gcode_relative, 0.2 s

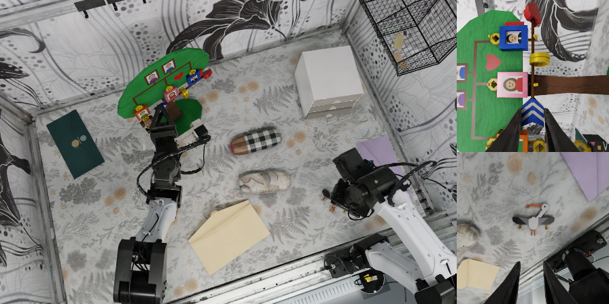R 155 -281 117, -2 0 -100, -75 -66 1, 35. L 534 126 215, 99 -15 3, 4 3 -100, 31. Camera 116 69 1112, 27 -9 -96, -31 -95 0

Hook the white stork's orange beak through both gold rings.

T1 G91 G1 X0.0 Y0.0 Z0.0 A0.0 B0.0 C0.0 S34.3
T2 G91 G1 X-0.1 Y0.2 Z-0.4 A0.0 B0.0 C0.0 S0.0
